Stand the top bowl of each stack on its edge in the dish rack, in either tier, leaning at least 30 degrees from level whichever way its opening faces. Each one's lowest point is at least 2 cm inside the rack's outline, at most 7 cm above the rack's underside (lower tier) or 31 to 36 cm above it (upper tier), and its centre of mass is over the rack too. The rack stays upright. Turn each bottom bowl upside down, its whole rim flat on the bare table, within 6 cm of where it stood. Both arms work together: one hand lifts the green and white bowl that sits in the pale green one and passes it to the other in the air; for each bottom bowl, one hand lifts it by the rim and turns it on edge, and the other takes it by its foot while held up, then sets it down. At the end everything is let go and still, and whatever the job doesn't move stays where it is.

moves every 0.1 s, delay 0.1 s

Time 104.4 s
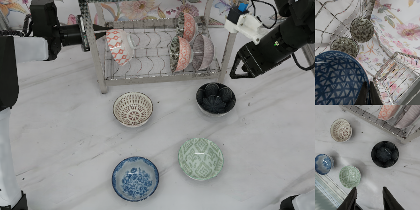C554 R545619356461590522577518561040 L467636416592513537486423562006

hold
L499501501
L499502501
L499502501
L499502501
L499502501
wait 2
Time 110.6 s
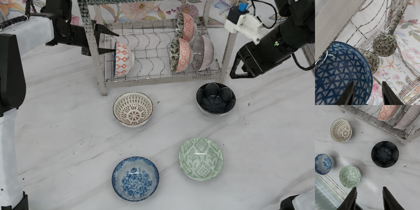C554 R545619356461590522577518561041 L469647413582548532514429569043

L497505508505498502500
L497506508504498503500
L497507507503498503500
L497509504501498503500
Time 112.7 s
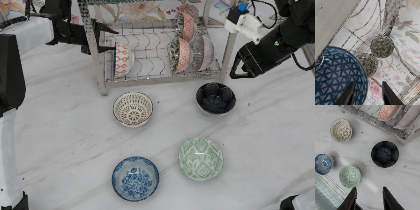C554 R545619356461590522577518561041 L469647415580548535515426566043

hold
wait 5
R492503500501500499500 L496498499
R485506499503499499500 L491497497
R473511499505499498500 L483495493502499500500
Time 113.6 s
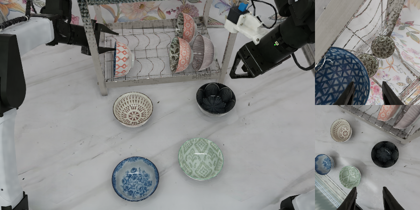C554 R545619356462590522577518561041 L469647415580548535515427566043

R465514498507499498500 L476493490503498500500
R466511501509500498500 L472488489504497500500
R466510504511501499500 L471472490510494500500
R465510507512502499500 L472468486512492501500
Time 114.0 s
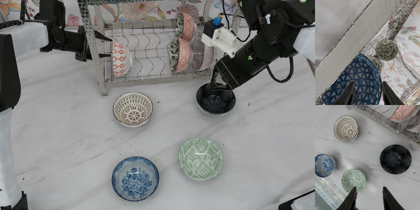C554 R534625353463590522574514566041 L463652412579550536514429569044

R462511506512502499500 L472466486515491502500
R473506508511503500500 L478465496515492502500
R473506509511504500500 L478464498517490502500
R470508508511504500500 L478466494517488503500
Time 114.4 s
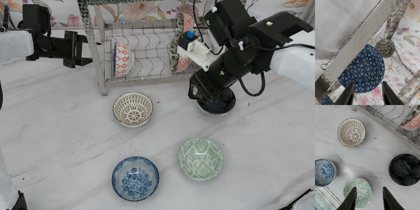C554 R522630352464589527572508569041 L456648406576548543511425565044

R463512506512503500500 L476468487517486503500
R471510506510502500500 L480466495516489502500
R472513508509503500500 L481463497517488502500
R468515508510503500500 L482464494518487503500
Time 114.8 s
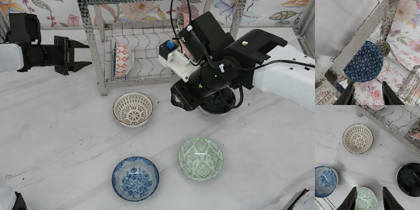C554 R512634350464587533571502571041 L451645400571546554507420559044

R462518506511503500500 L481467484517485503500
R468514505509502501500 L484467491516487502500
R470513507510503501500 L485464493518487502500
R468512508512504502500 L486466490518486502500
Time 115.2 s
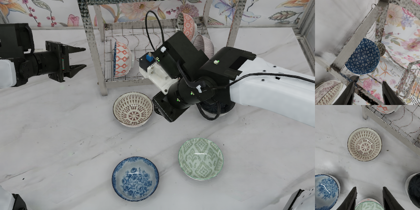C554 R502640348465586538569496572041 L448642393564543564504415552044

R462517506513503501500 L486468482518484502500
R469514504510502501500 L489467489516487501500
R470514507511503501500 L490464490518487501500
R469514509513504502500 L493465487519486501500
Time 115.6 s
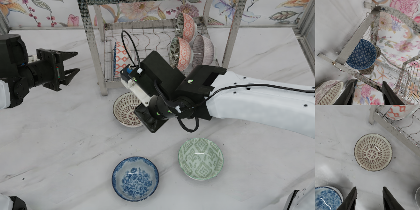C554 R492645347465583543568490573041 L445639387555538575501411545044

R465518509514503502500 L495468478519485501500
R465520506514502501500 L495464474522483501500
R472516509513503502500 L492460475524482501500
R479509511512504503500 L491462479522483500500
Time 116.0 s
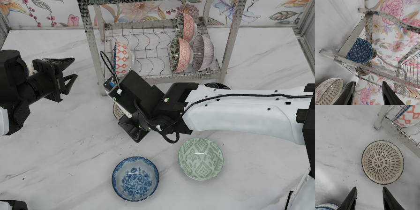C554 R483653347466580550567482573041 L445636377545531584499406535044

R487502511510504503500 L489464484520484499500
R492499509507503503500 L489467488518486499500
R495498507506503503500 L490471489517487499500
R497499506505503502500 L491473490515489499500
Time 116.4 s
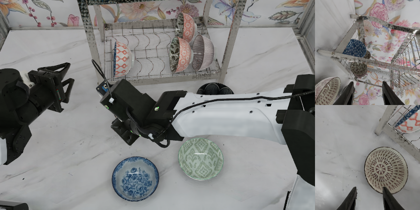C554 R479654349466576555567479571041 L445632370536521591498403523044

R498501505504502501500 L491474492514490498500
R498502504504502501500 L492474494513491498500
R498502503503502500500 L493475494513492497500
R499502502 L494476493512493497500
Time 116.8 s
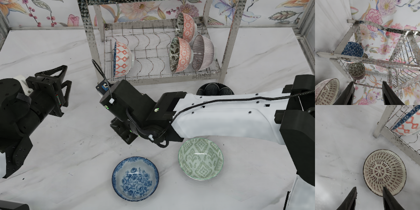C554 R479654350466574558569478569041 L444631367530516594498402517044

L493476492512493497500
R499498501 L493476493512493497500
L494477495511494497500
L494479498510495497500
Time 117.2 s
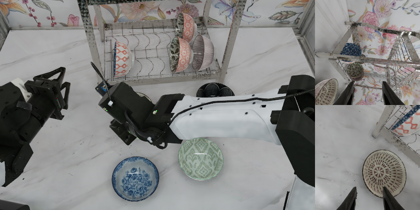C554 R479655350466573559569476568041 L443630365527513596498401514044

L495480499509496497500
L495480499509497497500
L496480499509497497500
L496480499509497497500
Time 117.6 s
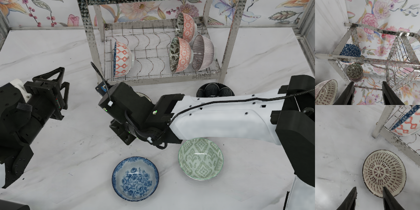C554 R479655350467573559569476568041 L443629365525511596498401512044

L497482499508498498500
L498486500506499498500
L499492500503499499500
L500497500
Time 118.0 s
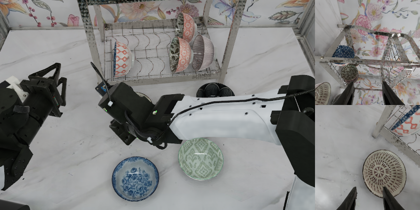C554 R479655350466573559569476568041 L442625365524504597496400506044

hold
hold
hold
hold
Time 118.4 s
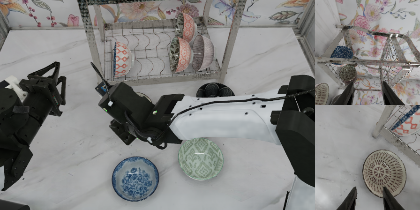C554 R479655350467573559569476568041 L442624365523503597495400505044

R497502502500499501500
R494504503
R487509507501498503500
R480511510501498505500
R478513513502498506500
R479511513502498506500
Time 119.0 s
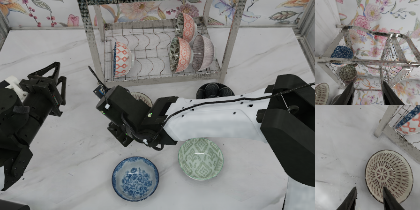C554 R476659351467574559569477568041 L442624365523504597495400505044

R483505511502498506500
R487502510502498505500
R490501511501498504500
R492503511501498503500
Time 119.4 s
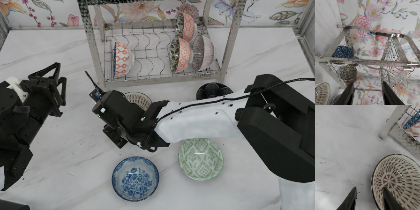C554 R472664353465573559569478569041 L442625365523505597496400506044

R494505511
R495505509
R495504508501499502500
R494503508
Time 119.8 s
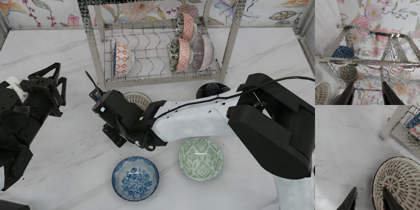C554 R472666354465573559569478569041 L442625365523505597496400506044

R495503509501499502500
R496501508
R497498507
R497497506
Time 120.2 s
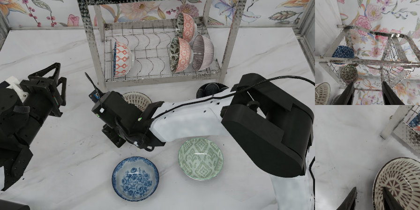C554 R471668355465573559569478569041 L442625365523505597496400506044

R496496506
R496496505
R497497505
R498498504
R499499503
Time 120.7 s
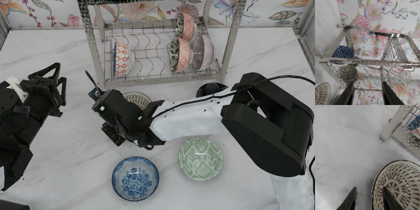C554 R471667356464572559569478569041 L442625365523505597496400506044

R499500501
hold
hold
hold
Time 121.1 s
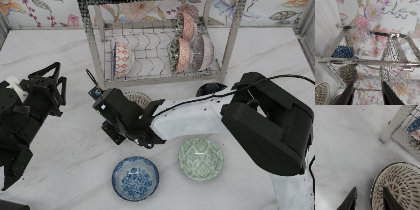C554 R470667357463572559569479570041 L442624365523504597496400506044

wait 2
R500500500500501500460
R500500500500501500460
R500500500500500499483
R500501499500500499494
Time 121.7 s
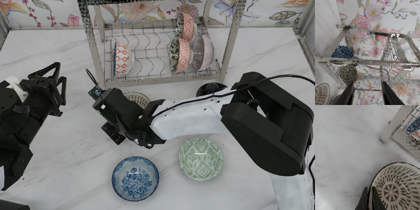C554 R470667357463572559569479570008 L442624365523504597496400505044

R501501499500500499494
R501501499500500499494
R502497500
R502492500499501500494
R503483500499501503494
R503474500498501507494
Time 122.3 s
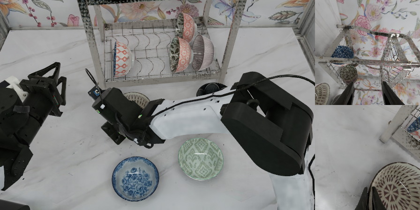C554 R470667357463572559569479570008 L442624365523504597496400505044

R505466501496501514494
R508458502495502520494
R512454503495502525494
R511453505495503529494
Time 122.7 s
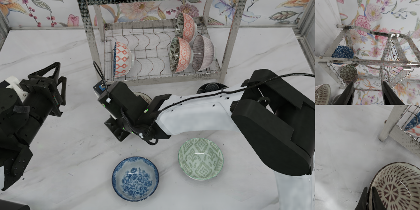C554 R473664357459573555571488569008 L442624365523504597496400505044

R508455505496502531494
R506456505496502533494
R506455504496501534494
R506453505497501535494
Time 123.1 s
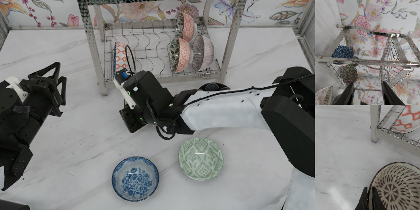C554 R479660359447568551575510565008 L442624365523504597496400505044

R505450506498500535494 L501501500
R505448505499500536494 L502501500500501500500
R506447504499500536494 L511504498500503500500
R507446503499499536494 L518507496500506500500
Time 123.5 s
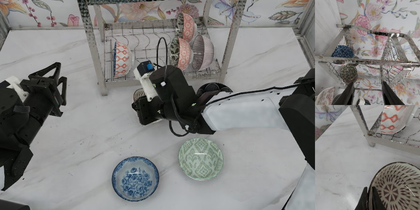C554 R484656361435558549574534558008 L443624365524504597496400505044

R507444504500499536494 L530511494500509500510
R508443503500499536494 L535516493500510500510
R503447500503498529494 L526515494500507500506
R504447499503497529494 L524517492500506500507
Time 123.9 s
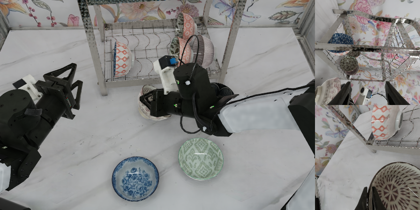C554 R489651363425545548566557550008 L454626363535504594496400506053

R506446499504497530494 L526518490500506500507
R507450499505498526494 L522518491499506500500
R510449499504498526494 L524519490499506500507
R511446498504498528494 L526517489500507500507
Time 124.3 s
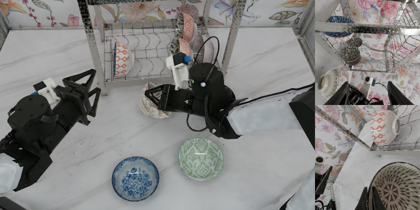C554 R492647365419533548555571544008 L464629361544504590497400506061

R509449497505497525494 L522517490499506500500
R512449497505498525494 L523517490499507500506
R511449496506498525494 L520515492500506500506
R512452495505498524494 L523516491499507500500
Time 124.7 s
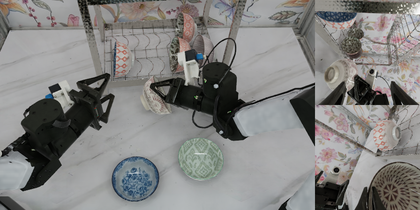C554 R496642366415521549542582538008 L473632358552504585498400506070

R512455495505498522494 L520513493500506500507
R510458494506497519494 L516507496501505499507
R509463493506497517494 L514504498501505498500
R508468493506497515494 L512502499501505498500
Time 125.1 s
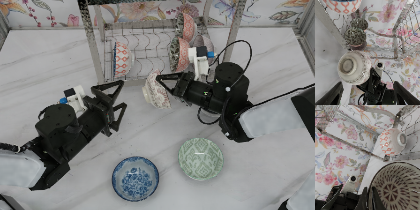C554 R499635368414508551529589535008 L480637356558507581500400508078

R507472493506497513494 L511499499502504498500
R506476493506498511494 L510500498501504498500
R506477493506498510494 L510501498501505499500
R507477493506498509494 L510503499500505499500
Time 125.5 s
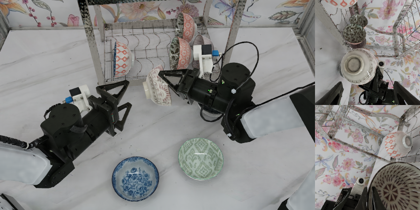C554 R501632368414502550521592534008 L483637357560505580499400507078

R508477493506499510494 L511504499500506499500
R507479493506499508494 L508504498500505499500
R505482492506499507494 L505503497500504499500
R504483493507498505494 L503501497
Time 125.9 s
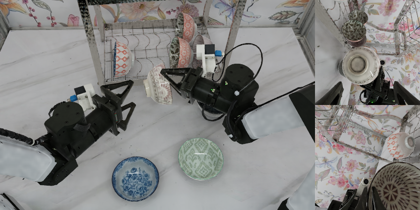C554 R502630368414498551517593532008 L485637357563505578499400507078

R504484493507499504494 L502502498
R504485493507499504494 L502503498
R503485493507499504494 L501503499
R503484494507499504494 L500503499
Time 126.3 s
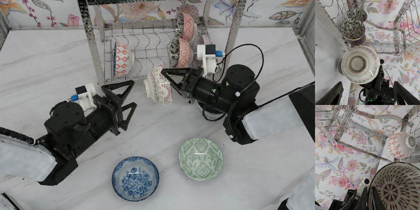C554 R502630367414497550516593533008 L486637357564504577498400506078

R502484496507499503494
R502487497505500502494 L499502499
R501491498504500502494 L499503500
R501494499 L499503500
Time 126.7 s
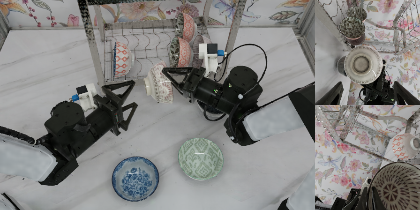C554 R503628367413493550513592537008 L486637356565503576498400506078

R500495499 L499503500
R500497500 L499502500
L499502500
L499502499
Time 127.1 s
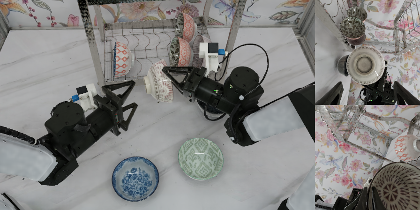C554 R503626366413491549512591539008 L486637357565504576498400507078

L499502499
L499502500
L499502500
L499502500
L499502499
L499502499
L499502500
hold
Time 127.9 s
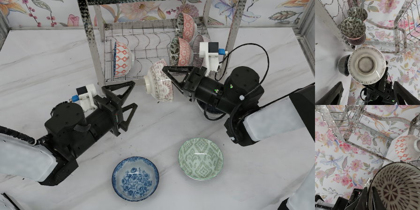C554 R503626366413490549512591539008 L486637356565504576498400507078

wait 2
L502501503
L504502506
L509503512
L513500516
L514492517503500496500
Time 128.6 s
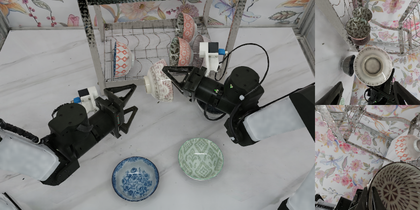C554 R503626366413491549512591539008 L487641357564508576501401510078

L513487516504500495500
L512485514505500495500
L511485513505500496500
L510485512504501496500
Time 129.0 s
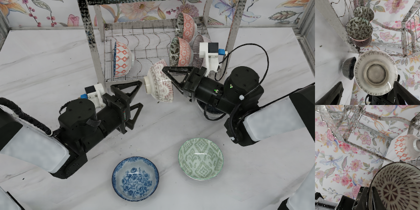C554 R503626366413491549512592538008 L490643361564508576500401510078

L509486510504501496500
L510487510504501496500
L511488509503501497500
L509488508503501497500
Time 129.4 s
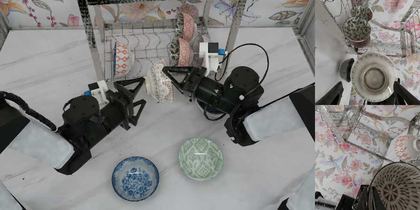C554 R503626366413491549512592538008 L492642363565507576499400509078

L507487507503501497500
L505490505503500498500
L505492504502501498500
L505492504502501498500
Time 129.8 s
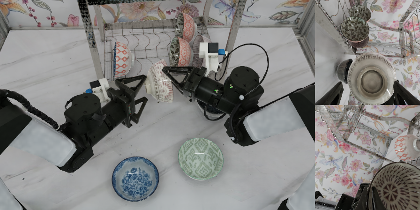C554 R503626366413491549512592538008 L493641364565505576498400509078

L504491505502500498500
L505492503
L503495501
L501498501
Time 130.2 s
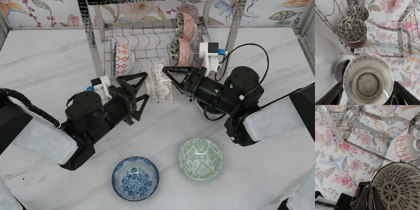C554 R503626366413491549512592538008 L493639366565503576497400507078

hold
hold
L500498500501500500460
L500499500501500500460
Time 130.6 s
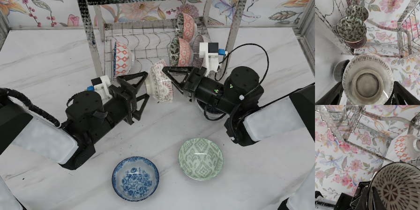C554 R503626366413491549512592538008 L494639366565503576497400507069

L500499500501500500460
L500498500501500500460
L500498500501500500460
L500499500501500500460
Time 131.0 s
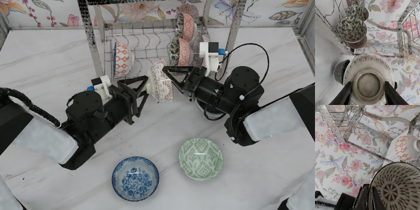C554 R503626366413491549512591539008 L494639366565503576497400507051

hold
hold
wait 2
R500500500499500500540
R500500500499500500540
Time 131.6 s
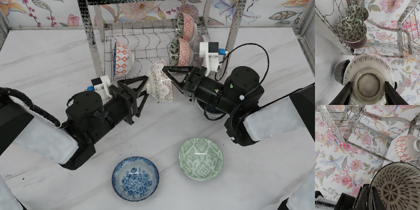C554 R503626366413491549512591539014 L494639366565503576497400507051

R500501500499500499526 L500498500
R500505500 L500496499
R500508500 L500496499
R500508500 L499496500
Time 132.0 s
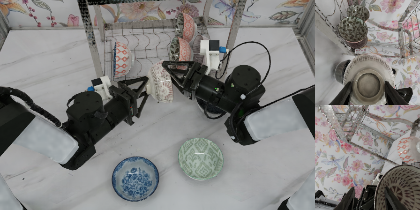C554 R503624366414489549511591540046 L494640366565504576497400507051

R506508500 L499497500500501502490
R513507500 L499499500500501505490
R524501494497503500500 L499502499500502512490
R533496486495506501500 L499502499500503517490
R528489474494507503500 L499501500500503519490
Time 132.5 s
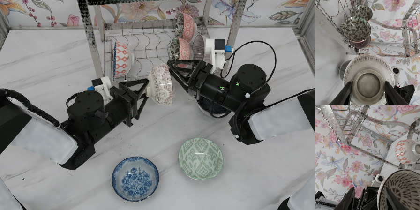C554 R507623366415489551512591539046 L494642365565509575505400508051

R521484469493509504500 L498502501500503520490
R515487471492510504500 L496506502499503520490
R510493472490510504500 L495510501498503520490
R508498474488511503500 L495509501498503520490
